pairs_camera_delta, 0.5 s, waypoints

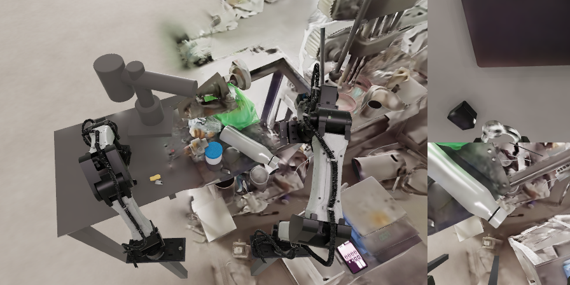R 266 -23 781, -1 9 100, 100 -4 2, 94. L -368 101 1010, 4 58 82, 12 -81 57, 25. Camera 950, -2 -56 -83

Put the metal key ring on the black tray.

L: position x=-59 y=+8 z=+40 rotation rx=+1.2 ry=+3.7 rz=+7.0 grip=-5
